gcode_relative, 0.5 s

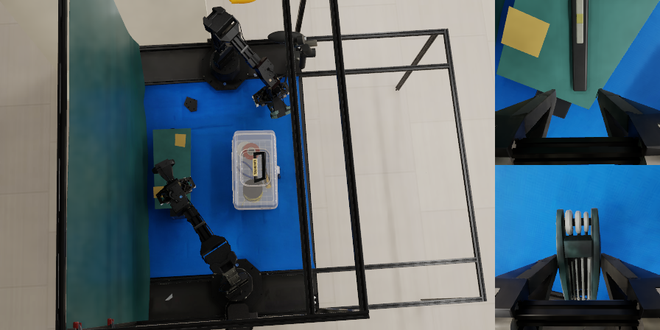R -183 -285 87, 1 -1 -100, 94 33 1, 42. L 214 99 157, 5 -11 -99, -91 -42 0, 41. Camera -38 548 2556, -1 -22 -98, -100 6 0

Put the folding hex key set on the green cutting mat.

T1 G91 G1 X119.5 Y46.7 Z54.2 A-0.4 B0.4 C-1.9 S0.0
T2 G91 G1 X-31.5 Y95.1 Z39.8 A-0.1 B-0.3 C-0.1 S61.0
